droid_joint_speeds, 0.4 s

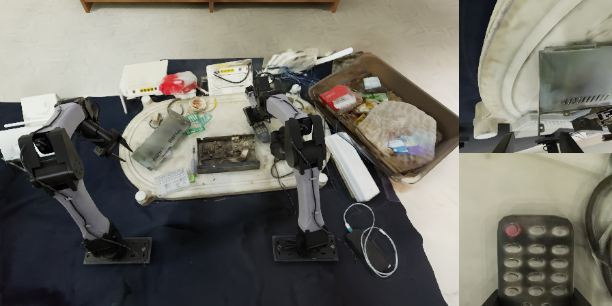R joints 14 135 107 -39 -3 -9, 523 -171 15, 34 14 -93, 38 -92 1, 54. L joints 14 116 87 -78 27 -34, 321 317 76, -15 -50 -85, 81 -56 19, 39. Camera -115 -49 916, 46 -1 -89, -1 -100 1

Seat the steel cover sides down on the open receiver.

[0.00, 0.00, 0.01, 0.00, 0.00, 0.00, 0.47, 0.00, 0.00, 0.00, 0.00, 0.00, 0.00, 0.57]
